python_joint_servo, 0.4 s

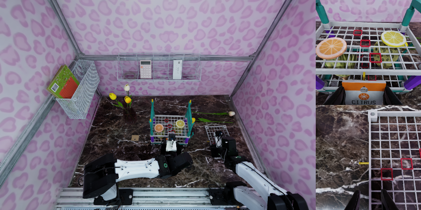R joints 4 59 17 -8 1 2, 260 -286 49, 64 3 -77, 5 -100 0, 28. L joints -73 93 55 -12 -61 -46, 245 -2 163, 92 -5 -39, -5 -100 0, 49. Camera -81 59 886, 63 1 -77, 0 -100 -1
right.servo_j([0.076, 1.026, 0.305, -0.145, 0.009, 0.029])
right.gripper.move(0.028)
left.servo_j([-1.278, 1.620, 0.960, -0.213, -1.061, -0.800])
left.gripper.move(0.049)

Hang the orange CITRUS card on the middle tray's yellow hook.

left.servo_j([-1.257, 1.649, 0.980, -0.213, -1.067, -0.800])
left.gripper.move(0.044)
